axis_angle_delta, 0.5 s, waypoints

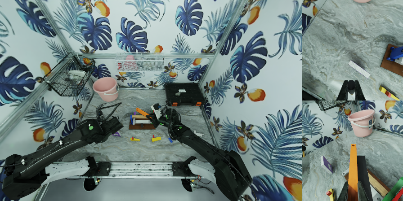R 289 -47 212, 49 82 -29, 79 -56 -24, 14. L 205 219 205, 55 31 -78, 44 -90 -4, 12. Camera -56 -61 808, 63 0 -78, 0 -100 0

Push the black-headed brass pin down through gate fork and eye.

right position: -3.0 -0.2 -8.5; rotation: -0.44 -0.54 0.72 25.9; gripper: 0.0
left position: 3.7 -5.9 -1.3; rotation: 0.09 -0.78 -0.61 24.9; gripper: 0.0
